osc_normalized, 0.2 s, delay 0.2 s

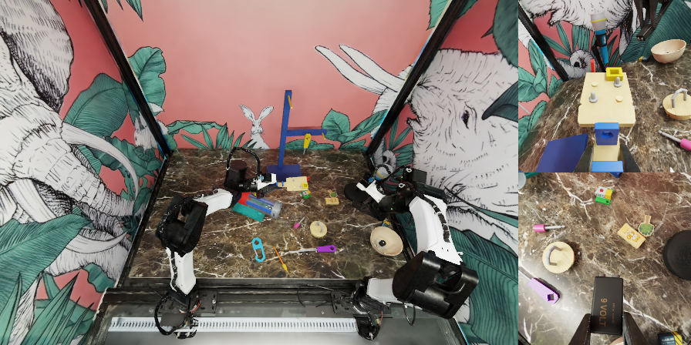R 284 -337 189, 38 38 -84, 65 -76 -5, 25. L 387 -24 184, 12 -98 -17, -94 -5 -35, 20. Camera -106 52 886, 62 0 -78, 0 -100 0

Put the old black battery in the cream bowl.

[-0.083, -0.097, -0.049, -0.010, 0.049, -0.221, 1.00, 0.000, 0.000, 0.000, 0.000, 0.000, 0.000, 1.00]
